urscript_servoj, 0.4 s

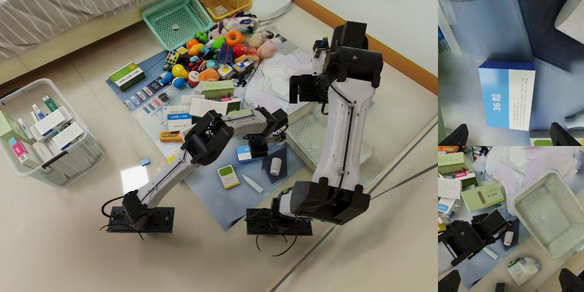R joints -13 77 98 -83 -5 -11, 277 -274 471, 48 -2 -88, -1 -100 2, 94. L joints -54 154 123 -56 -7 24, 318 -171 81, 13 4 -99, -97 -20 -14, 80. Camera -165 -33 998, 47 1 -88, 2 -100 0
servoj([-0.2269, 1.3388, 1.7103, -1.4526, -0.0853, -0.1983]) # right
rq_move(1) # right
servoj([-0.9408, 2.6918, 2.1461, -0.9852, -0.1294, 0.4264]) # left
rq_move(40) # left

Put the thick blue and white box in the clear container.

rq_move(0) # right
servoj([-0.9363, 2.7059, 2.1428, -0.9497, -0.1332, 0.4336]) # left
rq_move(17) # left
